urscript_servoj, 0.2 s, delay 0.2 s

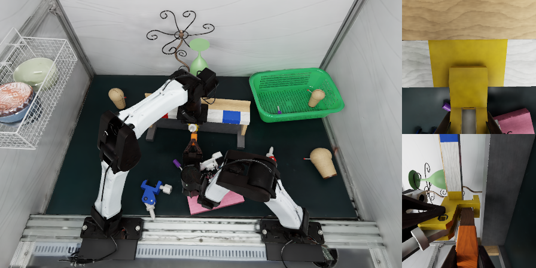R joints 71 127 49 78 71 92, 286 36 117, 100 0 0, 0 2 -100, 21. L joints -41 121 117 -77 -7 -35, 349 36 163, 19 -2 -98, -8 -100 0, 32. Camera -153 -1 861, 54 1 -84, 2 -100 0
servoj([1.2395, 2.2123, 0.8553, 1.3601, 1.2376, 1.6014]) # right
rq_move(196) # right
servoj([-0.7126, 2.1095, 2.0410, -1.3466, -0.1150, -0.6143]) # left
rq_move(167) # left

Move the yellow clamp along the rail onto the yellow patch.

servoj([1.1293, 2.2329, 0.9526, 1.2649, 1.1987, 1.5938]) # right
rq_move(255) # right
servoj([-0.7238, 2.1312, 2.0082, -1.3719, -0.0983, -0.6287]) # left
rq_move(255) # left
